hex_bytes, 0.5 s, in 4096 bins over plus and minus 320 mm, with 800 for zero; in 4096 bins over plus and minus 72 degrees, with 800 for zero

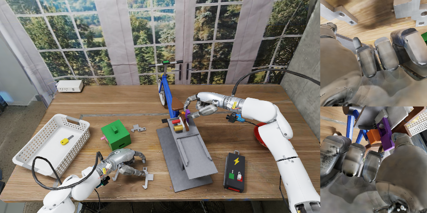R 110 603 556, -69 71 -15, 22 0 -98, 18, tips -34 -152 236, -34 -180 238, -11 -149 138, 9 -149 135, 27 -154 126. L -78 808 425, 56 83 -2, 2 1 100, 38, tips -55 144 234, -55 191 234, -27 152 133, -6 155 129, 17 164 122. Camera 850, 0 71 70, 100 0 0

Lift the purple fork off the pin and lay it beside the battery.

7FF8008028057FF7FEFFF8008008008008008008008008008008008008008008005599976C382C4775BABF28178317F38187C57F3800800800800800800800800800
